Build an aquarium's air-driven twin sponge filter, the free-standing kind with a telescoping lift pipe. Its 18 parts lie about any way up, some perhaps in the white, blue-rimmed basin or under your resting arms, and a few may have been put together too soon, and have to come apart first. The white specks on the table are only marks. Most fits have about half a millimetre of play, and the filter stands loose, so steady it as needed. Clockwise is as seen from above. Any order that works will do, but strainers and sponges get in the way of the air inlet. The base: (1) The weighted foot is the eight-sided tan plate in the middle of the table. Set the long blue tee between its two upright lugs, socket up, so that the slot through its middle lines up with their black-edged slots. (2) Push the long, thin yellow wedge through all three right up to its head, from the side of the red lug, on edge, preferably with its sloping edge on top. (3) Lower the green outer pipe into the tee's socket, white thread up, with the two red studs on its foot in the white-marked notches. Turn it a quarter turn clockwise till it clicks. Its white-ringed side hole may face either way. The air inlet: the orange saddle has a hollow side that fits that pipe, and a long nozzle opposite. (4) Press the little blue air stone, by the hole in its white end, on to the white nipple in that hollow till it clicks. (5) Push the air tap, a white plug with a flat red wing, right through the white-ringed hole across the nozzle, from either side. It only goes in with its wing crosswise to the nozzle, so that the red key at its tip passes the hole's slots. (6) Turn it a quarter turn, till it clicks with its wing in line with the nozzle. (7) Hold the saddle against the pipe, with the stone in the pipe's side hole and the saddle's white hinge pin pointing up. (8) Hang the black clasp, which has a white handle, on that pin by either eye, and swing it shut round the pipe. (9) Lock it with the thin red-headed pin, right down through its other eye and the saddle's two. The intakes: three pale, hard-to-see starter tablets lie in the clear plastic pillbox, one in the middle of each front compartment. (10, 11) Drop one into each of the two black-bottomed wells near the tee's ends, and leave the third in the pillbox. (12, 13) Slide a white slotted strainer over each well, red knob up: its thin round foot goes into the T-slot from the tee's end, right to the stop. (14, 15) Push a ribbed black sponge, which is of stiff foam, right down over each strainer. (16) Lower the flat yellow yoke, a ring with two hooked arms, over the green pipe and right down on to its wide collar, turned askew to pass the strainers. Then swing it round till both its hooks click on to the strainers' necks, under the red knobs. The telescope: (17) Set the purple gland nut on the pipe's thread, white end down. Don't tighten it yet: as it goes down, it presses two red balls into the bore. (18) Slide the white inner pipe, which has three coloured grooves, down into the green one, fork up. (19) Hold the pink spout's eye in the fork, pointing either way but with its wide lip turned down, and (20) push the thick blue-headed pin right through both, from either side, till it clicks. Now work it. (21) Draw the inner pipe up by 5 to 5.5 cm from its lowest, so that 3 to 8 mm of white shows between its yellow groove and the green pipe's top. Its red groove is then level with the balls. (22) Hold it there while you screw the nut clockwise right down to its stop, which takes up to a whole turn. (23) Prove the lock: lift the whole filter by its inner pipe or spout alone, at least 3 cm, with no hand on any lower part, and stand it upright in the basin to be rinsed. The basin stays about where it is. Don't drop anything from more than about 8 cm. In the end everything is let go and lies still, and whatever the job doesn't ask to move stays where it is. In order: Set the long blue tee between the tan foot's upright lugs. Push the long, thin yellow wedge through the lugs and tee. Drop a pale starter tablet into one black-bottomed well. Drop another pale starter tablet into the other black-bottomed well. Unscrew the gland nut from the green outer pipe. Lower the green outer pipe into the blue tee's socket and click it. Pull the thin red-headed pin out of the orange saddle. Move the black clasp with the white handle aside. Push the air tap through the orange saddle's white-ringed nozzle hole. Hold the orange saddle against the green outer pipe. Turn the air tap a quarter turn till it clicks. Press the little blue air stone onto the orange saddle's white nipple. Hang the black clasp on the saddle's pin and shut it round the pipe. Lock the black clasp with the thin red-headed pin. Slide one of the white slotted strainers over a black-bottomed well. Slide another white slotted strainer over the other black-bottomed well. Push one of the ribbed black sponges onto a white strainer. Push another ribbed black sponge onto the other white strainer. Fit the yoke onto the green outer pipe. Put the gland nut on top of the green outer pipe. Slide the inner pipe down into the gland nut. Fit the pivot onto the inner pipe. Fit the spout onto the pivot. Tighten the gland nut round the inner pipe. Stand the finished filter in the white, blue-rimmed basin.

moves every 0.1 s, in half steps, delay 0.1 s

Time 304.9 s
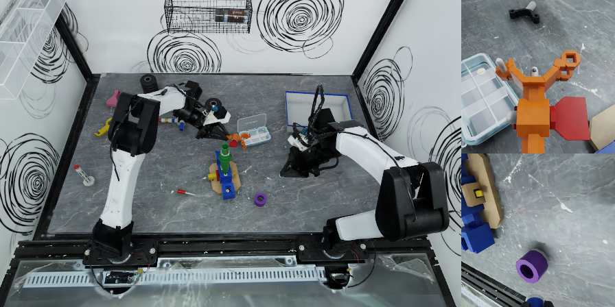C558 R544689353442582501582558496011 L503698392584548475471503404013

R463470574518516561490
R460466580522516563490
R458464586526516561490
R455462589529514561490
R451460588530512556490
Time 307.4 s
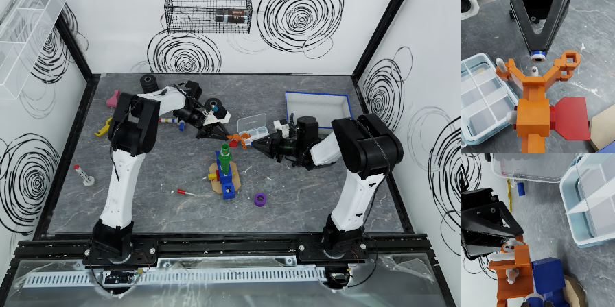C558 R523696385410531532528595486011 L503698392584548475471503404013

R485470511514494505490
R488472508512494505490
R492480503509496505490
R494488497504496504490
R497494497
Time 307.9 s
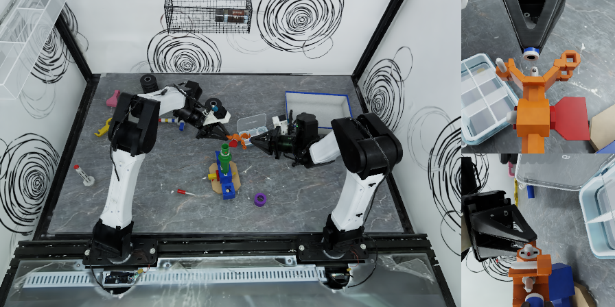C558 R521693387410528532527596492011 L503698392584548475471503404013

R498498496
hold
hold
hold
hold
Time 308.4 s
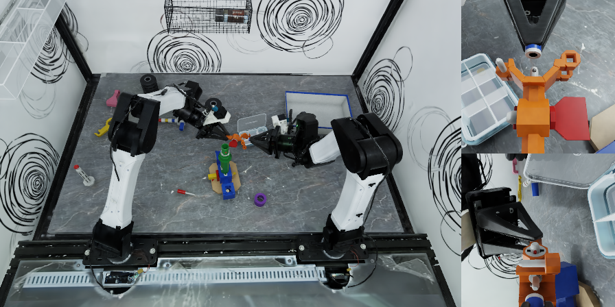C558 R521692386409527531526596493011 L503698392584548475471503404013

R497504500
R494504500
R490506502
R489506503499500499490
R495508506
R498506509
R502506507
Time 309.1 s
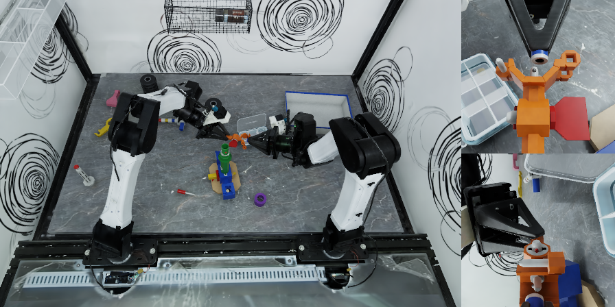C558 R519692386408527529526596493011 L503698392584548475471503404013

R502506507
R502506507
R502506507
R502506507
R502504504
R501504501
hold
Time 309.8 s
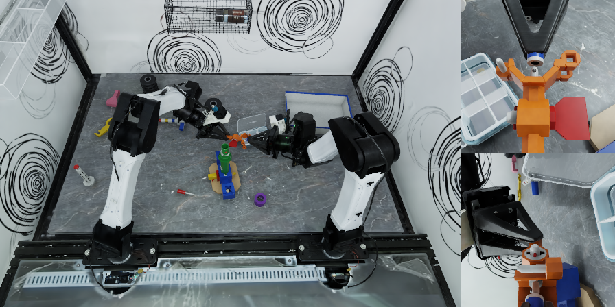C558 R519693387409527530526596493011 L503698392584548475471503404013

hold
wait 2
R499502499
R496502499497498497490
R494502500
R493502502
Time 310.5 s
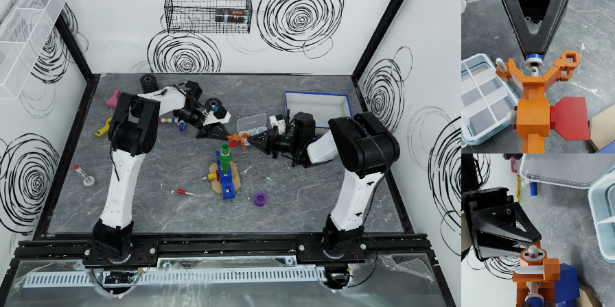C558 R519693387409528530527596491011 L503698392584548475471503404013

R493500502
R493502502
R495502503
R496500502
hold
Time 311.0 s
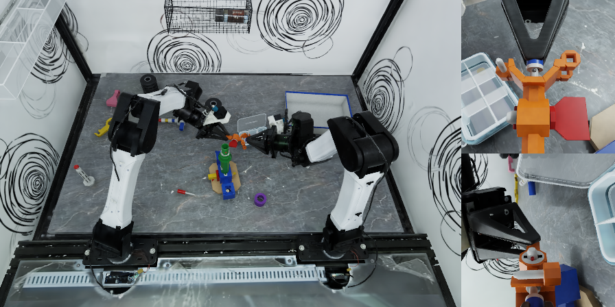C558 R518693387409529530527596491011 L503698392584548476471503404013

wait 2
R496500502 L505498497
R493502502501500501490 L508496494500502497490
R492502503 L511494494
R492500506 L511490497
R490500505 L514488496501504496490
R489498503 L514484496501504493490
